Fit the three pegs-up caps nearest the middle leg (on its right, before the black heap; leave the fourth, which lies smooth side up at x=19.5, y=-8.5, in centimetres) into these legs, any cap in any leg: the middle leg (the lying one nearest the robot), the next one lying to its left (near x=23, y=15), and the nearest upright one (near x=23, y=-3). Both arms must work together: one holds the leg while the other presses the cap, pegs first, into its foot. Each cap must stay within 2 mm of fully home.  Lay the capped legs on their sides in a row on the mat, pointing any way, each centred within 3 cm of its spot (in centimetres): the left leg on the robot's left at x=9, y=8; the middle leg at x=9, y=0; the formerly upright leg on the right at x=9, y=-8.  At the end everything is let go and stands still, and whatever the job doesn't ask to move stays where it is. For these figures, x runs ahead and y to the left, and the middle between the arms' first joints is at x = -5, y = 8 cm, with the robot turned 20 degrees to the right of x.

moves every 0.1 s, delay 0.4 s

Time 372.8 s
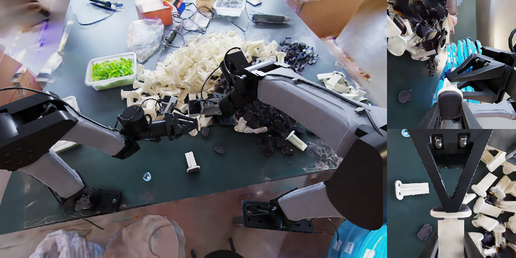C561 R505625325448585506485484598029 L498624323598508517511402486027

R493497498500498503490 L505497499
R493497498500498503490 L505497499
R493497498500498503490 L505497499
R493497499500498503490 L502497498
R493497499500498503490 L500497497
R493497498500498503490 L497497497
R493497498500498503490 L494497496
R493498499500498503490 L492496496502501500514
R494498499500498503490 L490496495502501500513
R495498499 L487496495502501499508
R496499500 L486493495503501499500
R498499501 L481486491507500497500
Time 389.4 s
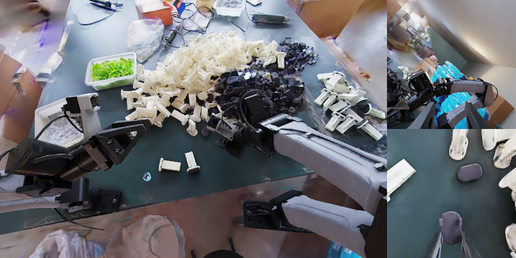C561 R520644314458588525549499587026 L475573293589468534504433426039

R478452482492495531500 L506520503
R478450482492495531500 L506520502
R477449483492495531500 L507519501
R477448483492496532500 L507519501501501498500
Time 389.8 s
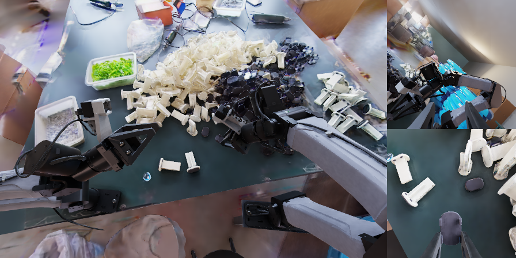C561 R518634312440578519548516586026 L478579294589469534505433426039

R477447483492497532500 L507516501
R478446484491497532500 L506514501501501497500
R478446485491500532500 L505509501501501497500
R478447488490503532500 L505506501
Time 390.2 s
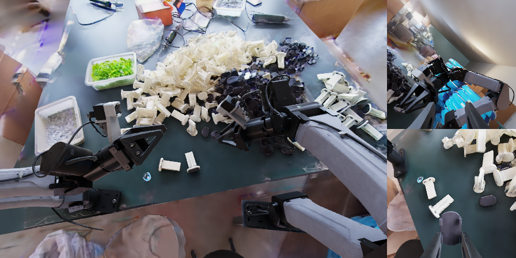C561 R513622310423562513540531586026 L481583295589470535506432427039

R478450487491504532500 L506506501501501499500
R477452487491502531500 L507504500
R482461491494500524500 L504501499
R484462493497498520500 L505498499
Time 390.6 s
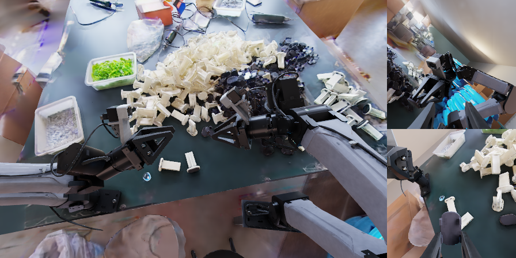C561 R508609307410542511532546583026 L485588297589470535506432427039

R485465493499497517500 L505497500
R485470490501495516500 L505498500
R488475490502496513500 L505500500
R490478492503496511500 L503500498
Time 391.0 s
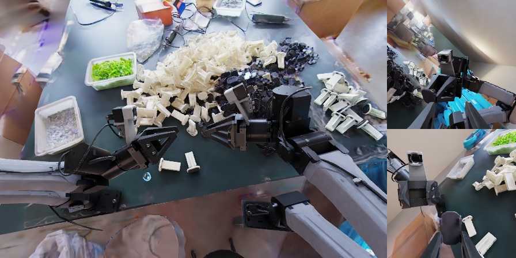C561 R503599304403520515524559577026 L487589298589470535506432427039

R491481493503496509500 L503501498
R492485494503496508500 L502501498
R492490495501496507500 L502501498
R494494495501497506500 L502501497
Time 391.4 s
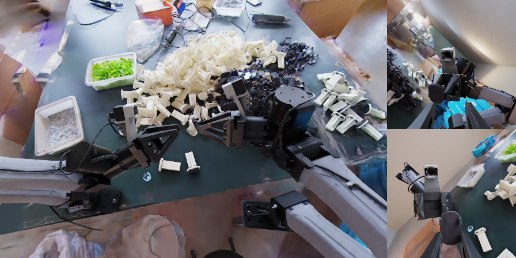C561 R498593302401508512515564576026 L488588298588469536506432427039

R494495494501496505500 L502500497
R493495494501496505500 L501500498
R495497495501497504500
R497498496501498503500
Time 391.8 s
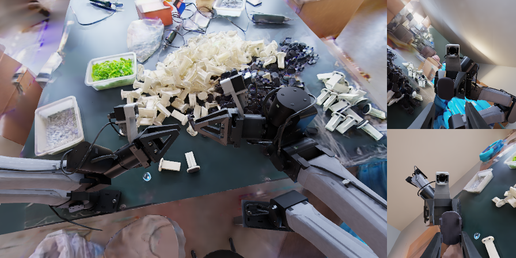C561 R496588301400502509508563577026 L488588298588469536506432426039

R499499496
R499500496
R499501496
R499501496
